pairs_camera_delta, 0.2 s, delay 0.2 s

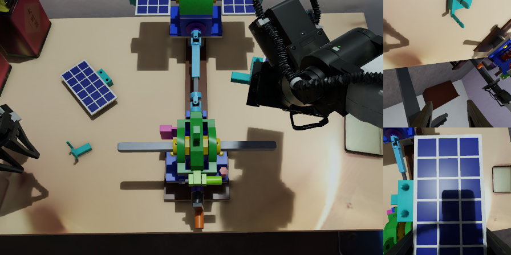R 154 -59 637, 5 -2 100, 98 17 -5, 78. L -329 66 750, 62 57 54, 75 -62 -22, 44. Camera 856, -1 -41 -91

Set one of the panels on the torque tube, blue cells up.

R: position x=-52 y=-18 z=-9 rotation rx=+2.7 ry=+0.7 rz=+1.1 grip=-41 | L: position x=+0 y=+0 z=+0 grip=+1
